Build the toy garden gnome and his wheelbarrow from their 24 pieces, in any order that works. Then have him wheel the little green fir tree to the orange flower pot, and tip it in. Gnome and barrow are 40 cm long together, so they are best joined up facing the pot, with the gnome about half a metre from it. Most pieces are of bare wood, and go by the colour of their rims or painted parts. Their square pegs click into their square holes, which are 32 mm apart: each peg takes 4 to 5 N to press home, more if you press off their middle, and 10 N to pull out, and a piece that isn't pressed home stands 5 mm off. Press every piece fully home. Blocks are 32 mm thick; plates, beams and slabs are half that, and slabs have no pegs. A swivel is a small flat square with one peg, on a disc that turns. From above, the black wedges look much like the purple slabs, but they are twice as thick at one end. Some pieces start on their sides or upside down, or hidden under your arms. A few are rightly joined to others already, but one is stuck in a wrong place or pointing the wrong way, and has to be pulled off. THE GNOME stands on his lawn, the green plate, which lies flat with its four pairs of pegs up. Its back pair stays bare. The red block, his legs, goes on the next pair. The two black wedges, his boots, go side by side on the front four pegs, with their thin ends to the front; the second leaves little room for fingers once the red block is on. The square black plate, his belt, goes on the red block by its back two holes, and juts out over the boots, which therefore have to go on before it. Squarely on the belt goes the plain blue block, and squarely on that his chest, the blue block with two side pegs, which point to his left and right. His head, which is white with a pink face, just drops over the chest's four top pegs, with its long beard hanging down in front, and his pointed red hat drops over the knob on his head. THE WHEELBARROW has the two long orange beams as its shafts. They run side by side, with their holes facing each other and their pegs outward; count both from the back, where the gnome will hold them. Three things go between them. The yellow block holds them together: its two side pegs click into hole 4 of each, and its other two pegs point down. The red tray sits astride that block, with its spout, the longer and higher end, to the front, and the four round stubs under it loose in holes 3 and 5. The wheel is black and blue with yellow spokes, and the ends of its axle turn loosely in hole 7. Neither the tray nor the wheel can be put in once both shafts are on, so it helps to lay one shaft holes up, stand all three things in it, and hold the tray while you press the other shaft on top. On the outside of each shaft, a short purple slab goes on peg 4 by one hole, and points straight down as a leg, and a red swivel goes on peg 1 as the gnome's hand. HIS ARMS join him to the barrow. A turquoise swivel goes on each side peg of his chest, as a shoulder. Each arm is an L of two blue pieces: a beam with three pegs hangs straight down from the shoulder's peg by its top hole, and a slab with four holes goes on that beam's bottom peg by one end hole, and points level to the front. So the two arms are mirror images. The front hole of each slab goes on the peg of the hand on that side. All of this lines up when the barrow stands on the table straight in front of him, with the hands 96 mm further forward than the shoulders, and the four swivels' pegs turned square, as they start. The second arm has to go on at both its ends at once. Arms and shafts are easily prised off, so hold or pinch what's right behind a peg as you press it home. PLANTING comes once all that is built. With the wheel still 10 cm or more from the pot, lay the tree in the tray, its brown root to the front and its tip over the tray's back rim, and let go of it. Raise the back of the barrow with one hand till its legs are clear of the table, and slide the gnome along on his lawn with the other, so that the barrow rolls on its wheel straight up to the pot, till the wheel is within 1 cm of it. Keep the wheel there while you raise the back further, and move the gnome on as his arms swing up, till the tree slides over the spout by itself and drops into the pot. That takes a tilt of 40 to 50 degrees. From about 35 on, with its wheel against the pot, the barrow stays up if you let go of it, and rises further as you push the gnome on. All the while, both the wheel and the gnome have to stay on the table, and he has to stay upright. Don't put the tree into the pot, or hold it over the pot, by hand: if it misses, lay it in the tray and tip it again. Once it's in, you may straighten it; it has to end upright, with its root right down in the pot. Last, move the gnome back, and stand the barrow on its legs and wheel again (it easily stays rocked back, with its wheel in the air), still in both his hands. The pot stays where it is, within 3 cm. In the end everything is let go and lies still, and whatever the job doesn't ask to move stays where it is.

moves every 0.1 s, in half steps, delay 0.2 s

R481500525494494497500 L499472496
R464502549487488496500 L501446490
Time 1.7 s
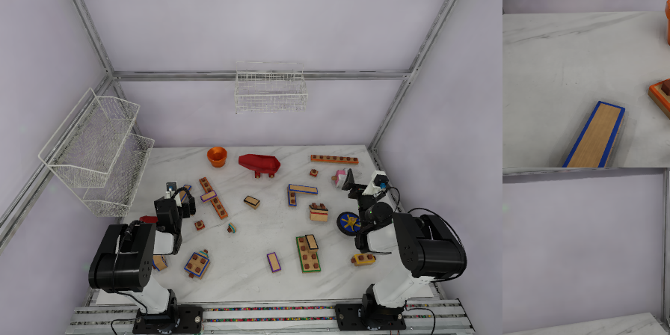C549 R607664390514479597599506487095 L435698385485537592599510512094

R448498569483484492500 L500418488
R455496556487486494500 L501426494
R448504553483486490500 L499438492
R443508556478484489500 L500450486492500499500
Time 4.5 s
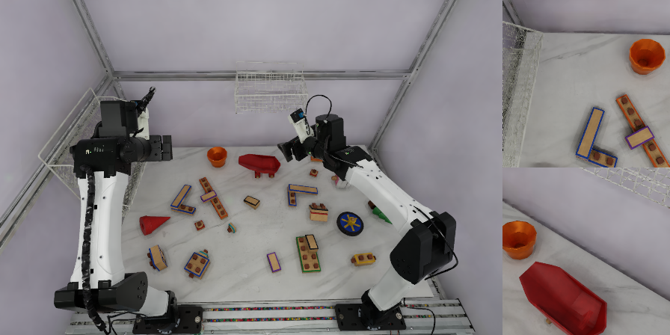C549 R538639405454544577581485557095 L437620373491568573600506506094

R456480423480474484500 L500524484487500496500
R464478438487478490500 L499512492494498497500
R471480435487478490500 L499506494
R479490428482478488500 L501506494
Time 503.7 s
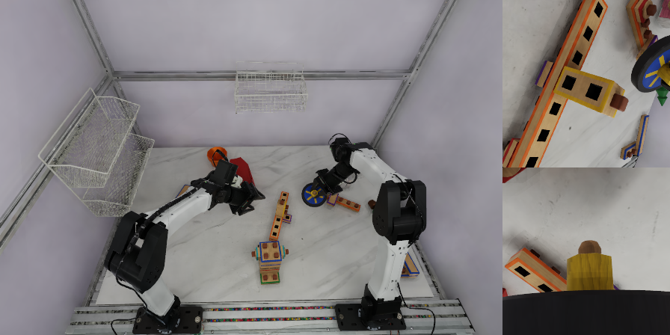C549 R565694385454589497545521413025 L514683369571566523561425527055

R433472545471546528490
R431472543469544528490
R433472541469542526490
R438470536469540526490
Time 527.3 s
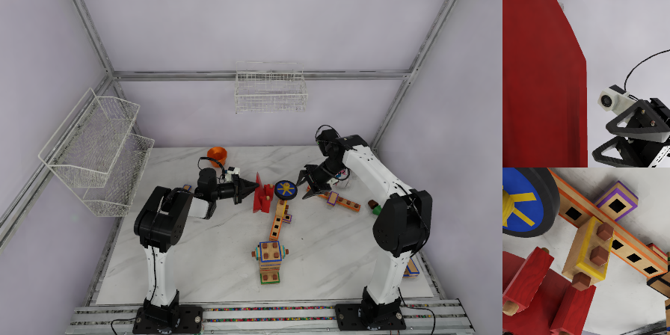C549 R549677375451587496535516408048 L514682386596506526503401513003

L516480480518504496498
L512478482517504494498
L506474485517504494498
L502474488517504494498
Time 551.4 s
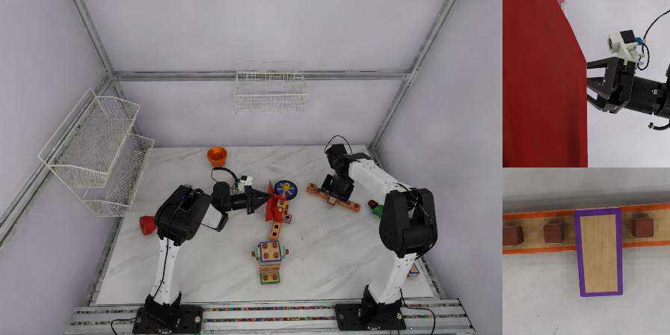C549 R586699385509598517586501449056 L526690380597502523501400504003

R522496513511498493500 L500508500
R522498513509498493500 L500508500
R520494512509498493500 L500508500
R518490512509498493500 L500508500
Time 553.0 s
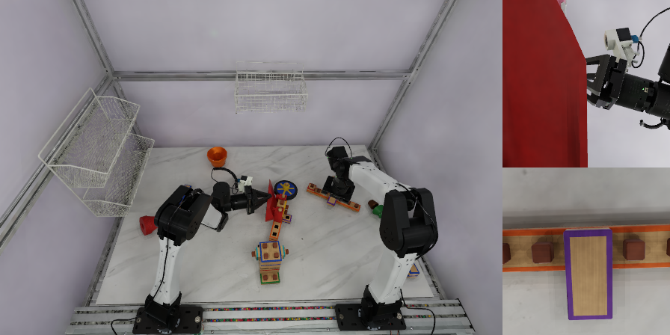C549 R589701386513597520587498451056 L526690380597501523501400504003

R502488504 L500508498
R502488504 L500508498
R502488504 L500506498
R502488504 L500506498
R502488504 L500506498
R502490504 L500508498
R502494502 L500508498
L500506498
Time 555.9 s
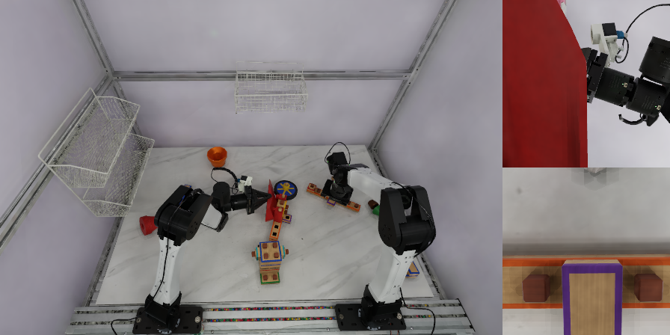C549 R590710389514596525588500453056 L526690380597501523501400503003

R500526498 L500506500
R499526496494500501500 L500506500
R499526496494500501500 L500506500
R499526496494500501500 L500506500
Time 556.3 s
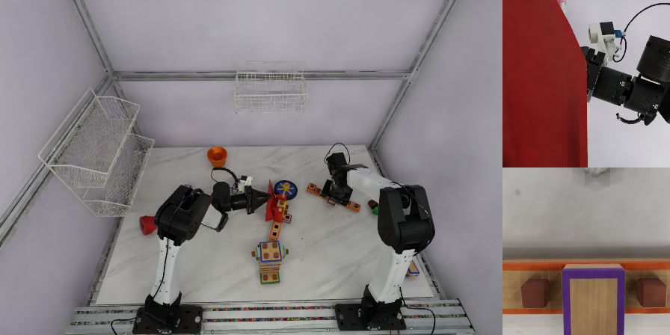C549 R591710390514596526588500453056 L526690380597501523501400503003

R499524496492498501500 L500506500
R498524496492498501500 L500506500
R498524496492498501500 L500506500
R496524497494500501500 L500506500
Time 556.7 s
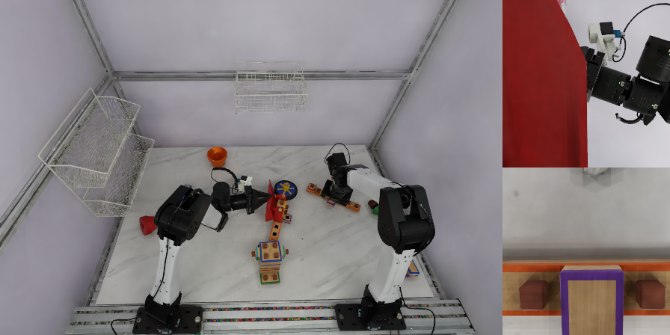C549 R591710390514596526588500453056 L526690380597501523501400503003

R496524497494500501500 L500506500
R496524497492500501500 L500506500
R495524495492500501500 L500506500
R495524495492500501500 L500506500
R495524495492500501500 L500506500
R497524494492500501500 L500506500
R495524495492500501500 L500506500
R496520497494500501500 L500506500
R496516497 L500506500
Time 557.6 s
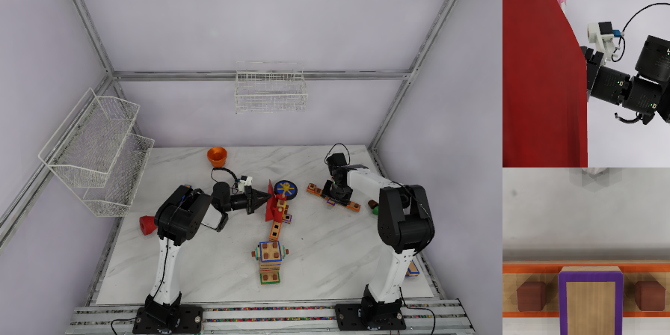C549 R591711389514596525588500453056 L526690380597501523501400503003

R496514497 L500506500
R496514497 L500506500
R496514497 L500506500
R496514499 L500506500
R496514497 L500506500
R498514498 L500506500
R498512498 L500506500
R498512498 L500506500
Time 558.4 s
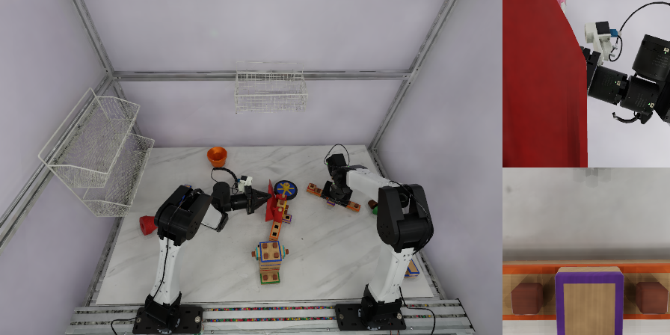C549 R591712389514596524588499453056 L526690380597501523501400503003

R496512499 L500506500
R496512499 L500506500
R496512497 L500506500
R496512499 L500506500
R498512498 L500506500
R498512498 L500506500
R498510498 L500506500
R496512499 L500506500
R496512499 L500506500
R496512499 L500506500
R496512499 L500506500
R496510499 L500506500
R498508498 L500506500
L500506500
L500506500
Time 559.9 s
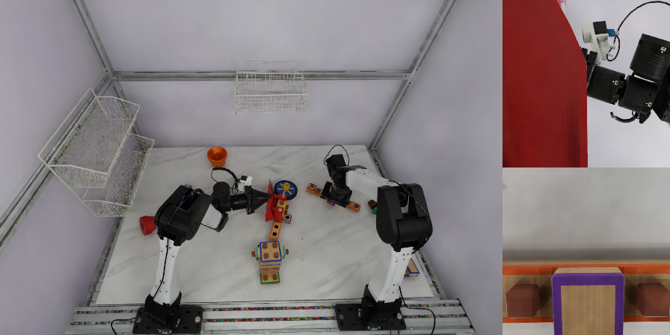C549 R591713389514596523588498453056 L526690380597501523501400503003

L500506500
R498500500500500502460 L500506500
R498500500500500502460 L500506500
R498500500500500502464 L500506500
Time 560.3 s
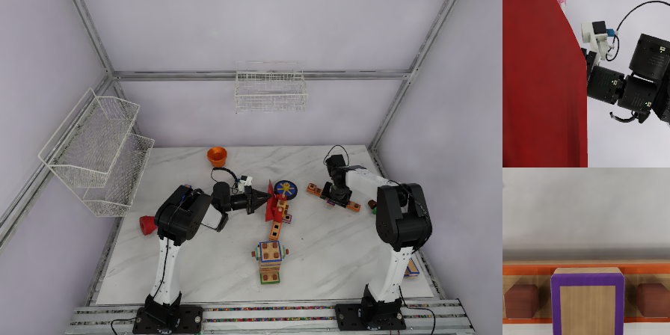C549 R591713389514596523588498453046 L526690380597501523501400503003

R498500500500500500471 L500506500
R496502501500500500471 L500506500
R498500500500500500471 L500506500
L500506500
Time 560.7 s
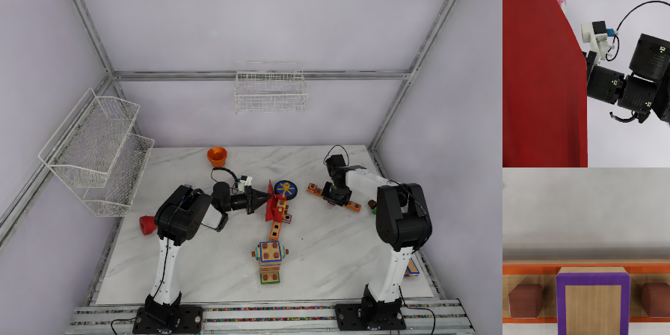C549 R591713389514596523588498453031 L526690380597501523501400503003

L500506500
L500506500
L500506500
L500506500
L500506500
L500506500
L500506500
R500486500 L500506500
R500472500 L500506500
R494426501500496500490 L500506500
R490384501500492500490 L500506500
R478352505500480502490 L500506500
R467338498500468502490 L500506500
R454354484496456502490 L500506500
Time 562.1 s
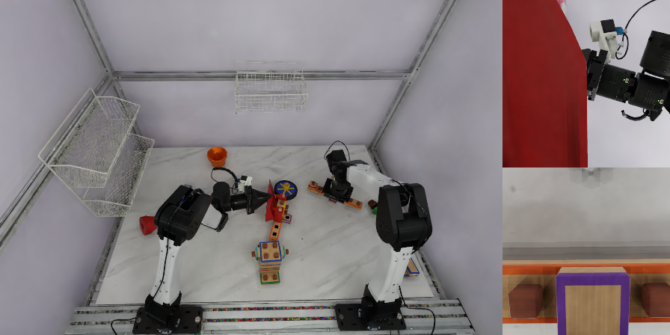C549 R591704391514597522589498454031 L526690380597501523501400503003

R446376473490448501490 L500506500
R445400465488444502490 L500506500
R447412466488442502490 L500506500
R448428468488440500490 L500506500
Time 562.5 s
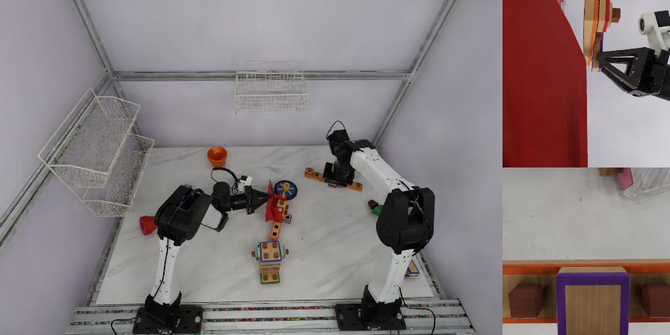C549 R585686393509597524596499471031 L526690380597501523501400503003

R446438471488440500490 L500506500
R444450473488440502490 L500506500
R446458471488440502490 L500506500
R443458483494440503490 L500506500
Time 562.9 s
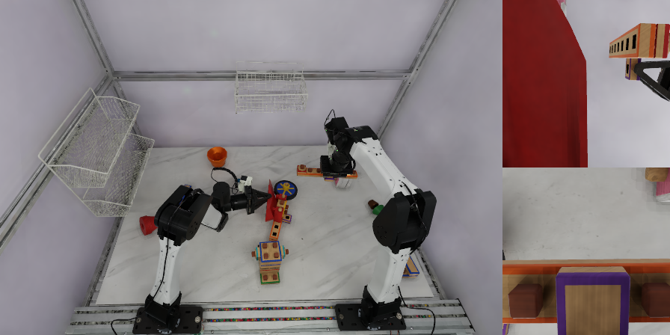C549 R577673391502597524600498497031 L526690380597501523501400503003

R441456494501440504490 L500506500
R436458504509442507490 L500506500
R437460508513442506490 L500506500
R435464508513444508490 L500506500
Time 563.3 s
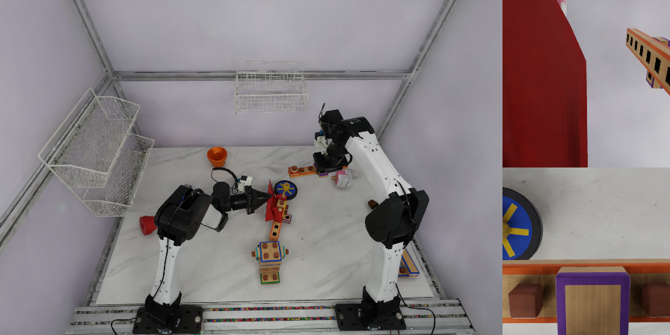C549 R569667391496597523597499524031 L526690380597501523501400503003

R433464511515442508490 L500506500
R432468505515442506490 L500506500
R431472499513440506490 L500506500
R434478488511440505490 L500506500
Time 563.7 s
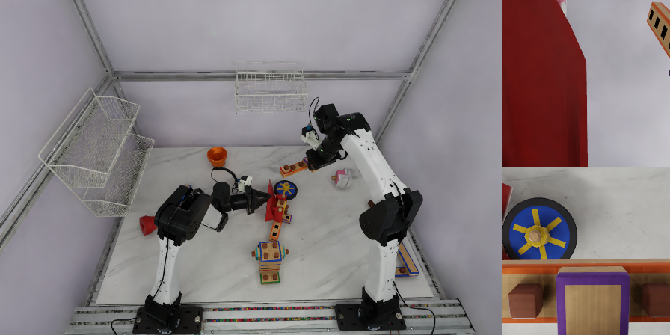C549 R560662394486595527587498550031 L526690380597501524501400503003

R435484482509440505490 L500506500
R440496469504440503490 L500506500
R443502461502438504490 L500506500
R447516448496440502490 L500506500
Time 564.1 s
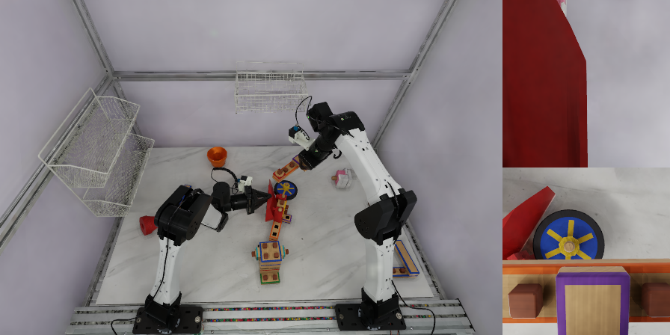C549 R552661393480594527573496568031 L526690380597501524501400503003

R453526435492440501490 L500506500
R463526428490444501490 L500506500
R470520427490450503490 L500506500
R477494447497464508490 L500506500
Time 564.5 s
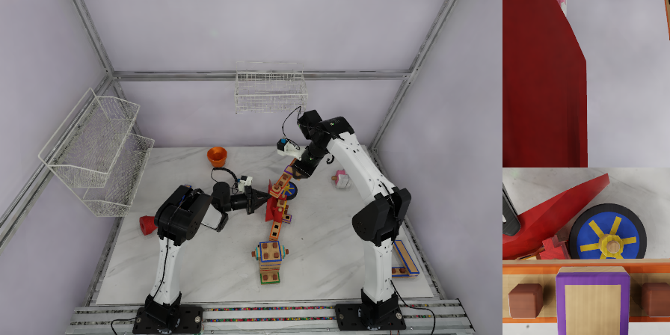C549 R546669386477596514552500585031 L526690380597501524501400503003

R481494460501472510490 L500506500
R482498468504478512490 L500506500
R484508466501480510490 L500506500
R481496474504484512490 L500506500
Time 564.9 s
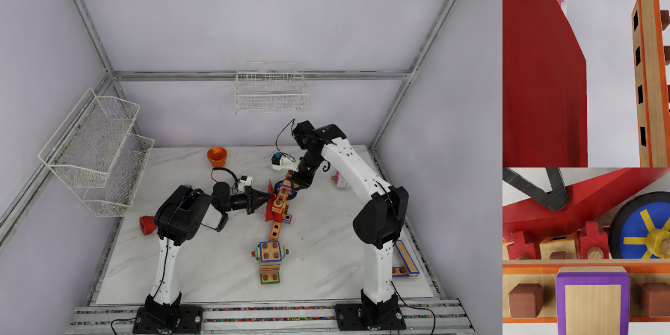C549 R545675379478597503538505592031 L526690380597501524501400503003

R480490484506486513490 L500506500
R480486486508490513490 L500506500
R482488486508490513490 L500506500
R482488486505492511490 L500506500
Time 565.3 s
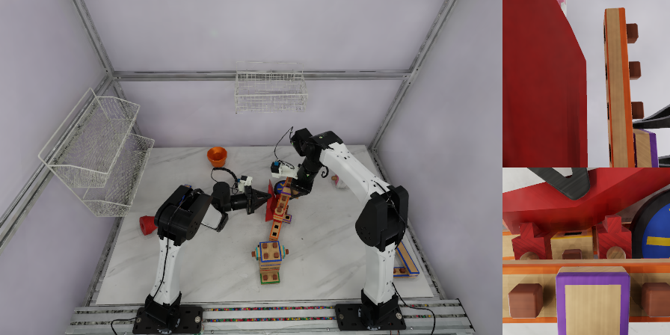C549 R545681377478598500534508594031 L526690380597501524501400503003

R482486486505492511490 L500506500
R482486486505492511490 L500506500
R482486484505492511490 L500506500
R482482486505492511490 L500506500
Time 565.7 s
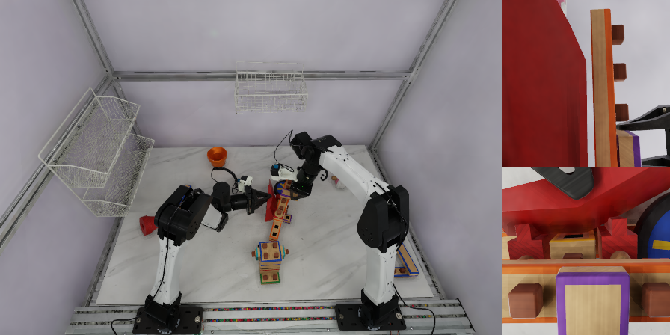C549 R545684376478598500533507594031 L526690380597501524501400503003

R482476488505492511490 L500506500
R484472488505494511490 L500506500
R484472488504494512490 L500506500
R486472486504494512490 L500506500
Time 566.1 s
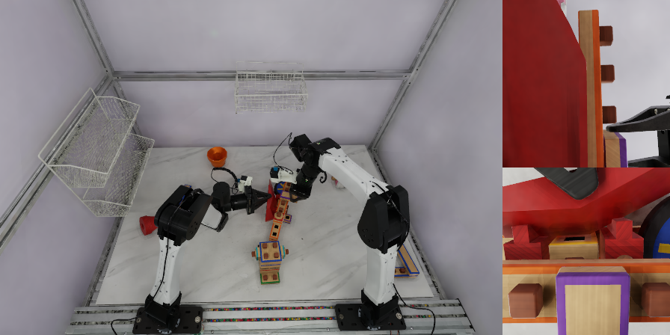C549 R545686376478597500532507595031 L526690380597501524501400503003

R486472486504494512490 L500506500
R486472486504494512490 L500506500
R486470486503494510490 L500506500
R486470486503494510490 L500506500
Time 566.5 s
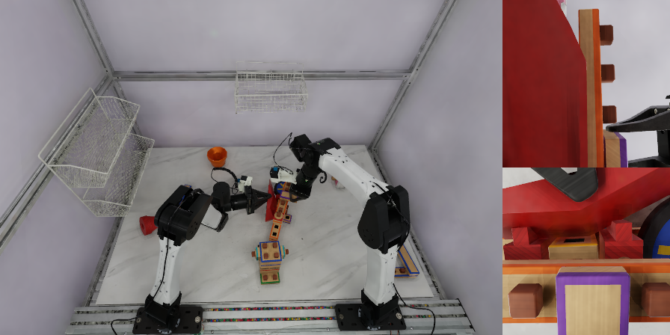C549 R544686376477597500532507595031 L526690380597501524501400503003

R486470486503494510490 L500506500
R486470486503494510490 L500506500
R486470486503494510490 L500506500
R486470486503494510490 L500506500
R488474487503494510490 L500506500
R493482489501496506490 L500506500
R497494492 L500506500
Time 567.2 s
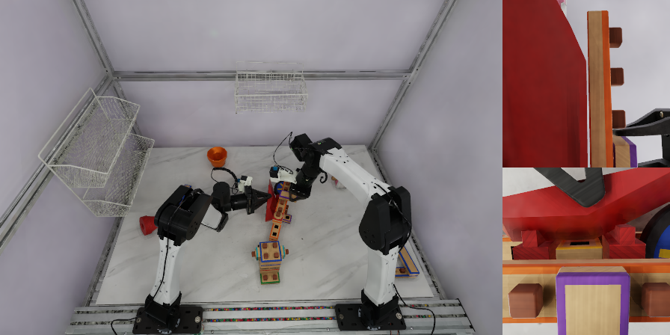C549 R543684375475597501530506595031 L526690380597501524501400503003

R499504496 L500506500
R499506496 L500506500
R499504496 L500506500
R501506496 L500506500
R501506496 L500506500
R501504496 L500506500
R501506496 L500506500
R501506496 L500506500
R501506496 L500506500
R501506496 L500506500
R499512496 L500506500
R499518494 L500506500
R499522494 L500506500
R498522498 L500506500
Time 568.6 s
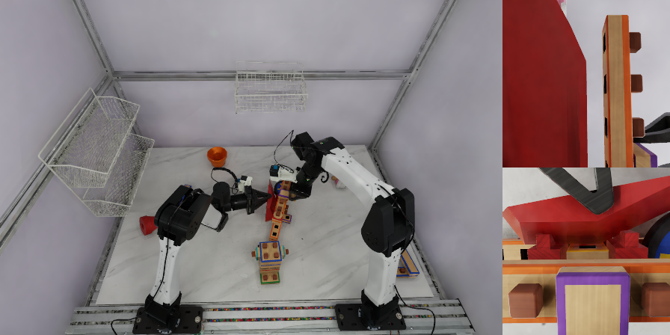C549 R543682374473596502529506596031 L526690380597501524501400503003

R497512504502500504490 L500506500
R495506507504500503490 L500506500
R495498509504500503490 L500506500
R497496508506500503490 L500506500
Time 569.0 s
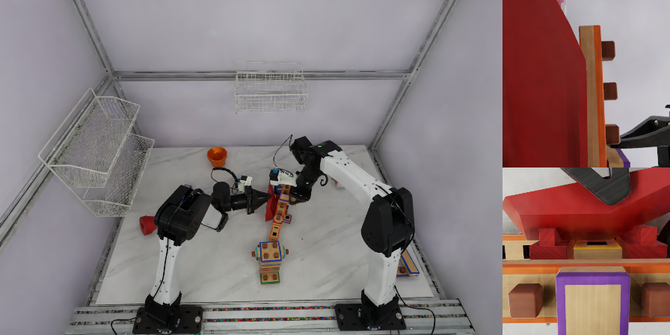C549 R543685373474596499529509595031 L526690380597501524501400503003

R497496506 L500506500
R497496506 L500506500
R497494506 L500506500
R497496506 L500506500
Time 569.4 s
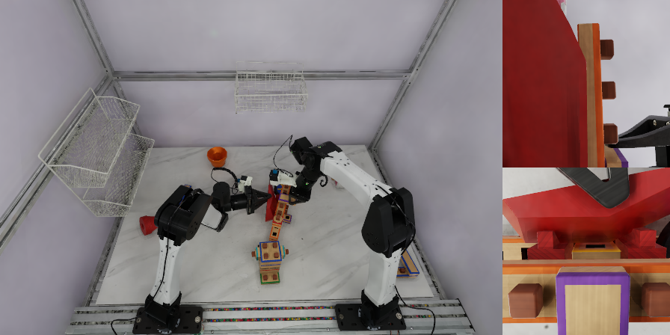C549 R543686373473596500528508596031 L526690380597501524501400503003

R499496506 L500506500
R499496504 L500506500
R499496504 L500506500
R499496504 L500506500
R499494506 L500506500
R499494506 L500506500
R499496504 L500506500
R499496504 L500506500
R499496504 L500506500
R499496504 L500506500
R499496504 L500506500
R499496504 L500506500
R499496504 L500506500
R499496504 L500506500
R499496504 L500506500
R499496504 L500506500
R498496502 L500506500
L500506500
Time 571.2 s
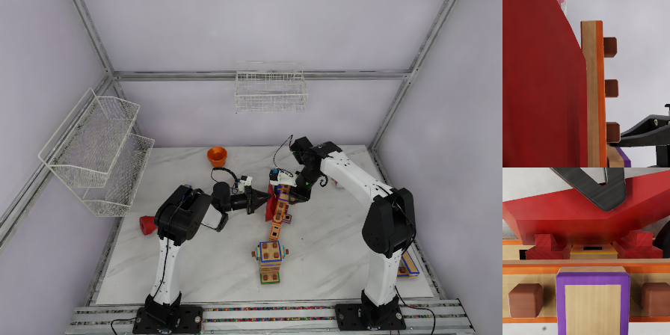C549 R543686373473596501528507596031 L526690380597501524501400503003

L500506500
L500506500
L500506500
L500506500
R500504502 L500506500
R500508500 L500506500
R500508500 L500506500
R502508498 L500506500
R502506498 L500506500
R502504498 L500506500
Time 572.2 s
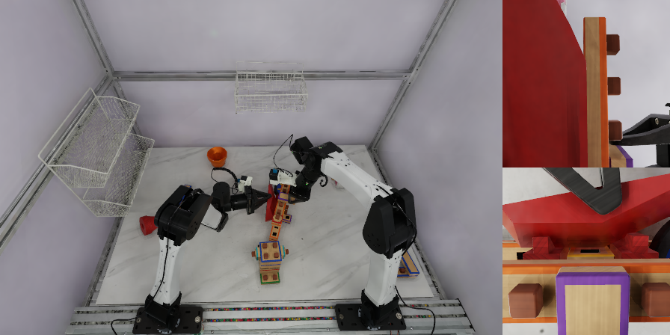C549 R542686374472596502528506596031 L526690380597501524501400503003

R503510496496502499490 L500506500
R505514493 L500506500
R505516493496502497490 L500506500
R507516493493502495490 L500506500
R505514493493502495490 L500506500
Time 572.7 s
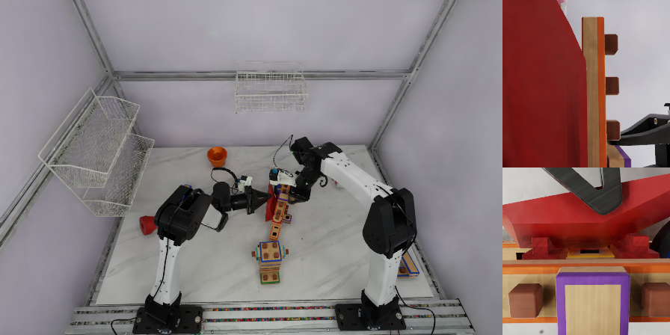C549 R542686374472596502528506596031 L526690380597501524501400503003

R505514493495502495490 L500506500
R505512493496502497490 L500506500
R505514493495502495490 L500506500
R505514493495500495490 L500506500
R505514493495500495490 L500506500
R505514493493502495490 L500506500
R505514493495502495490 L500506500
R505514493495502495490 L500506500
R505512493496502497490 L500506500
R505514493496500497490 L500506500
R505514493495500495490 L500506500
R505514493495502495490 L500506500
R505514493493502495490 L500506500
R505512493494502497490 L500506500
R505512493496502497490 L500506500
R505514493495502495490 L500506500
R505514493495502495490 L500506500
R505514493493502495490 L500506500
R505514493495500495490 L500506500
R505512493496500497490 L500506500
R505514493495502495490 L498506500
R505514493493502495490 L500506500
R505514493495502495490 L500506500
R505514493496502497490 L500506500
R507518491493502495490 L500506500
R509522489491500493490 L500506500
R509520489491502493490 L500506500
R509520489491502493490 L500506500
R509520489491502493490 L500506500
R509520489491502493490 L500506500
R509520489491502493490 L500506500
R509520491493500493490 L500506500
R507520491493500495490 L500506500
R507518493493500495490 L500506500
R505518493493500495490 L500506500
R505516493493500495490 L500506500
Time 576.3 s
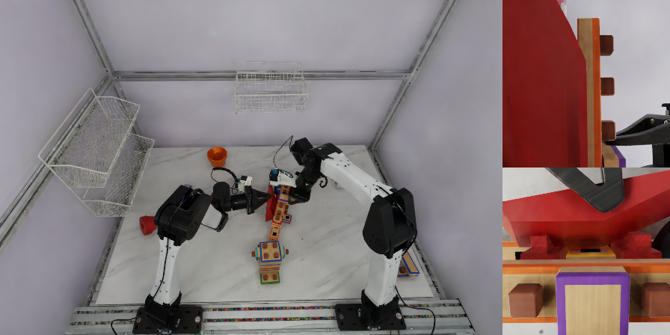C549 R543687374472596502528506596031 L526690380597501524501400504003

R505516493493500495490 L500506500
R505516493493500495490 L500506500
R505516493493500495490 L500506500
R505516493493500495490 L500506500
R505514493493500495490 L500506500
R507510493495500495490 L500506500
R507510493495500495490 L500506500
R507510493496500497490 L498506500
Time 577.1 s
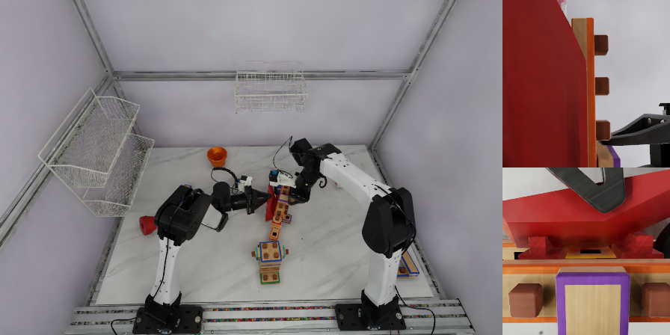C549 R542688374473596501528507596031 L526690380597501524501400504003

R507510493495500495490 L498506500
R507510493495500495490 L500506500
R507510493495502495490 L500506500
R507510493496500497490 L500506500
R507510493495500495490 L500506500
R507510493495500495490 L498506500
R507510493495500495490 L500506500
R512520486491500493490 L500506500
R518530482489500489490 L500506500
R519536477486500488490 L500506500
R521536477486502488490 L498506500
R523540475486502486490 L498506500
R524544471484500484490 L500506500
R528544468482500484490 L500506500
R530546466482500482490 L498506500
R532550464479500480490 L498506500
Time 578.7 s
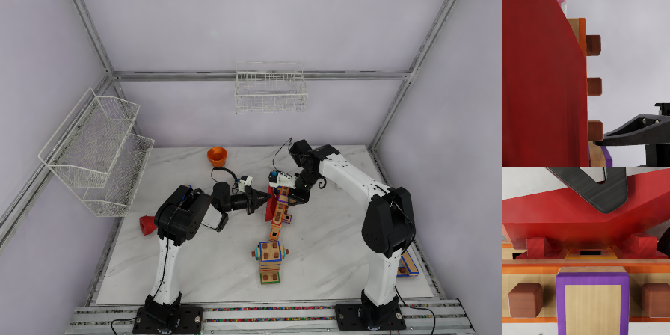C549 R542689374473596501528507596031 L526690380597501524501400504003

R533554461479500480490 L500506500
R533554461479500480490 L500506500
R533554461479500480490 L500506500
R533554461477500481490 L498506500
R533554461477500481490 L498506500
R533554461477500481490 L498506500
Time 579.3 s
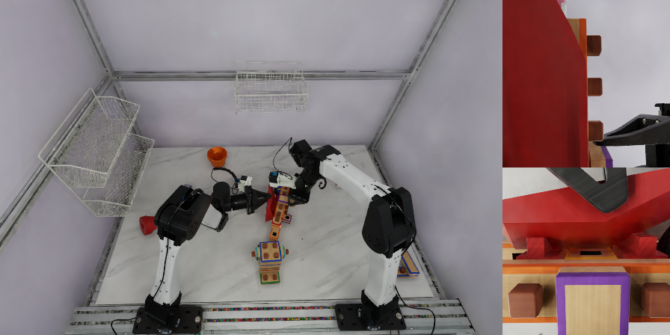C549 R542689374473596501528507596031 L526690380597501524501400504003

R533554461477500481490 L498506500
R533554461477500481490 L498506500
R533554461477500481490 L500506500
R524540471484500484490 L498506500
R518526482489500489490 L498506500
R509514491493500495490 L498506500
R500502500500500500490 L500506500
R502502500500500500526 L500506500
R502502500500500498526 L498506500
R502502500500500498523 L498506500
R501502506 L498506500
R497500510 L498506500
R498498512506500503500 L498506500
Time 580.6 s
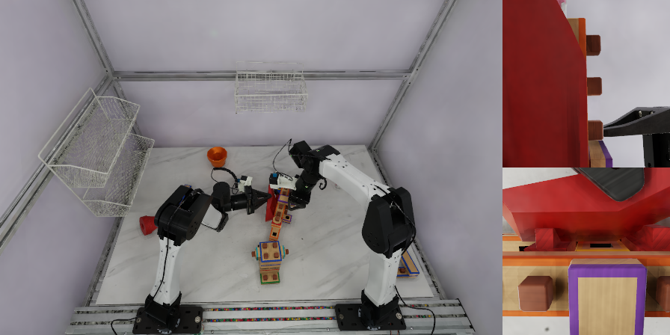C549 R543689372474597499528509595055 L526690380597501524501400504003

R498498512506500503500 L498506500
R498498512506500503500 L498506500
R498498512506500503500 L498506500
R498496512506500503500 L500506500
R498496512506500503500 L498506500
R496496513506500503500 L498506500
R496496515506500503500 L498506500
R502482516506502503500 L498506500
R506468517506502503500 L498506500
R515440522508504503500 L498506500
R523416525513504504500 L500506500
R523422523513504504500 L498506500
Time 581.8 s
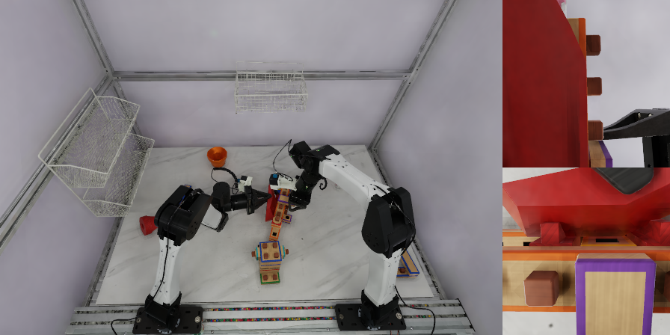C549 R544688371475597497528510595056 L526690380597501524501400504003

R547434518518510502500 L500494500
R567438516524514501500 L500482500
R579430518533518502500 L500472500500500500498
R587426519539522503500 L500462500
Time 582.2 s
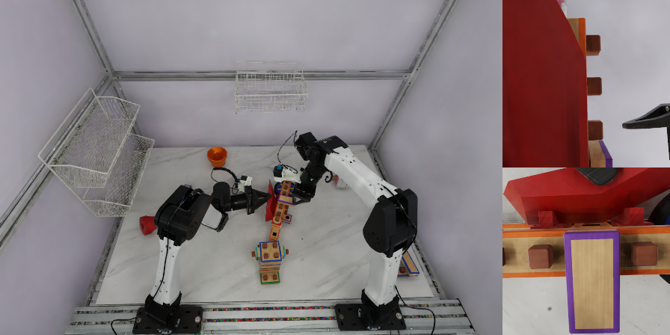C549 R547681373475597500532508594056 L526690380597502524501400504003

R587434521543522503500 L498452500
R579446522542522501500 L498446500
R580450524544522500500 L498438502
R580450524546524500500 L498428502501500494498
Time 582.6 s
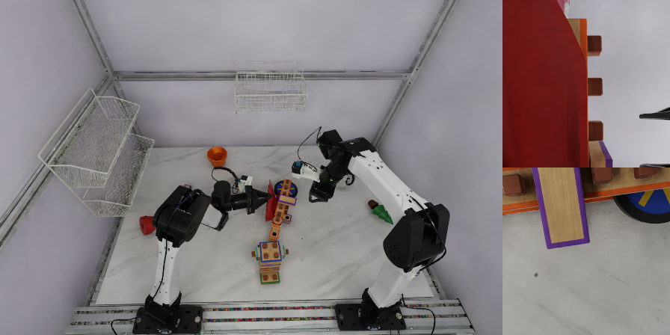C549 R562673371477597512543499590056 L526690380597504524503400504003

R574452525546522500500 L498422502503500492498
R577450520548524498500 L501414504503500492498
R579450518550526496500 L501406504507500489498
R573454517546524496500 L501402504509500489498
